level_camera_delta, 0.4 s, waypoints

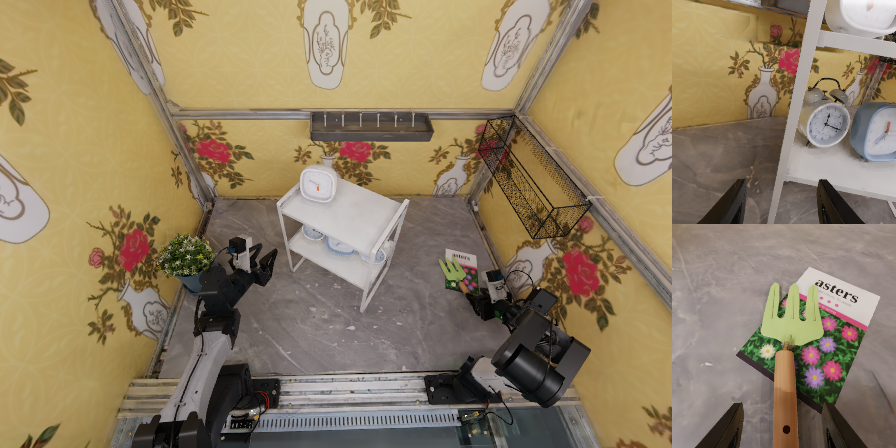R 465 836 401, -26 59 76, 95 2 31, 51. L -189 651 441, 43 7 90, 90 -14 -42, 50. Camera 894, 1 77 64, 100 -1 0

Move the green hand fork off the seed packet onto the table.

R500506496499500500499 L501501500501500500501
